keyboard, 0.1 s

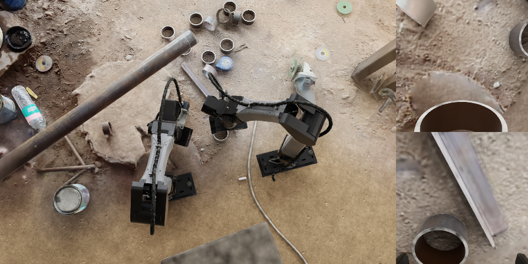R 110 1381 429, -1 99 11, 99 0 17, 87. L -57 1329 379, 23 95 20, 93 -15 -35, 58. Camera 1445, 0 96 28, 100 0 0

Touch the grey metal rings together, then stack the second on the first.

R> d6 r3 w3 L> d9 f1 w3 q1 x41
